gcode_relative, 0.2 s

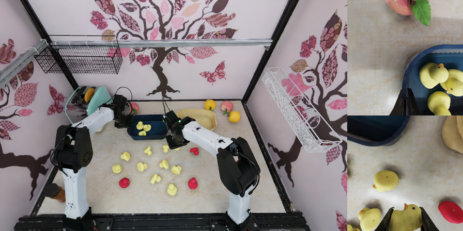R 347 -70 81, 23 10 -97, 34 -94 -1, 37. L 501 205 51, 34 -10 -93, 2 -99 12, 6. Camera -64 -53 796, 65 -1 -76, -2 -100 0

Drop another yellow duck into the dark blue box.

T1 G91 G1 X17.3 Y20.2 Z13.5 A1.6 B-2.1 C1.4 S0.0
T2 G91 G1 X0.0 Y0.0 Z0.0 A0.0 B0.0 C0.0 S0.1
